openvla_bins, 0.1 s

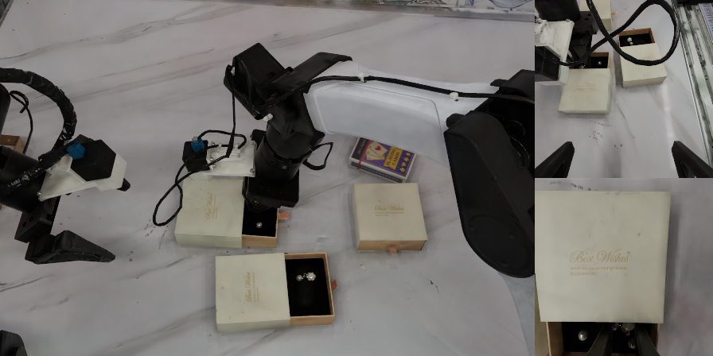R -15 29 787, -28 53 80, 4 -83 56, 22. L -183 47 658, 73 39 56, -5 84 -53, 92. Camera 707, 1 -55 -83

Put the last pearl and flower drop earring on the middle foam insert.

129 124 116 129 128 128 52 128 128 128 128 128 128 255
